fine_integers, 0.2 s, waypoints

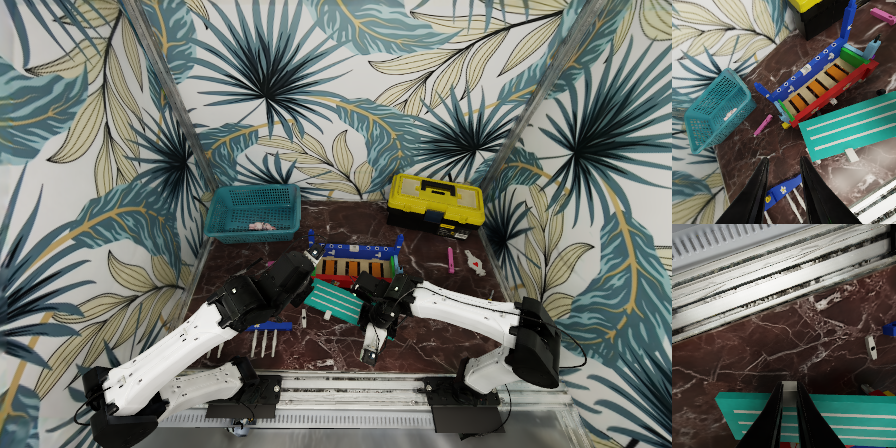R 128 -39 112, -9 21 -97, 32 93 18, 16. L 224 148 278, 71 -19 -68, -54 -76 -35, 34. Camera -114 68 893, 63 -1 -78, 0 -100 2
12776,-3937,11155,-4686,-29672,-3009,1563,22370,14756,27794,-25942,10392,-12125,3412

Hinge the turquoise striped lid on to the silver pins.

14668,-2258,14999,-5383,-28736,-4746,0,22475,12307,29028,-24642,10900,-13429,3444
